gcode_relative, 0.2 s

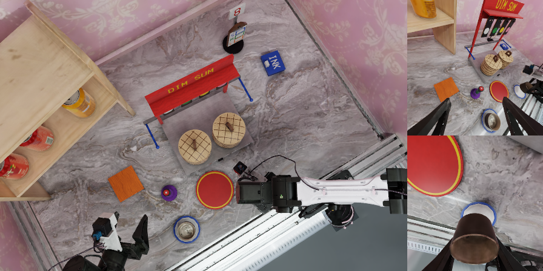R 112 -118 86, 4 4 -100, 29 -96 -3, 55. L 237 225 250, 62 -62 -49, -56 -78 28, 80. Camera 186 39 1144, 15 -9 -98, -51 -86 0

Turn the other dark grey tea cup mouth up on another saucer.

T1 G91 G1 X-0.7 Y-1.8 Z-8.2 A0.1 B0.0 C-0.1 S42.0
T2 G91 G1 X0.2 Y9.3 Z-0.2 A2.7 B-2.6 C1.0 S80.2
